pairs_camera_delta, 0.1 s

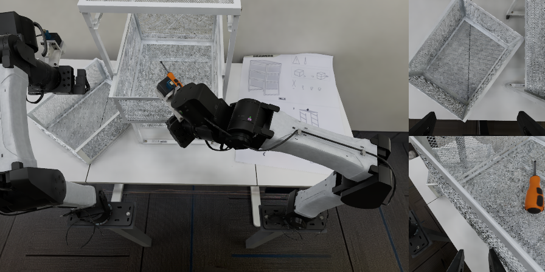R -79 -41 619, -59 -15 79, 66 -65 38, 29. L -372 -134 674, -1 4 100, 100 -1 2, 95. Camera 828, 2 -50 -87

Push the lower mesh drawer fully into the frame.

R: position x=-6 y=-43 z=+10 rotation rx=+1.9 ry=-1.9 rz=+0.0 grip=+1 | L: position x=+0 y=+0 z=+0
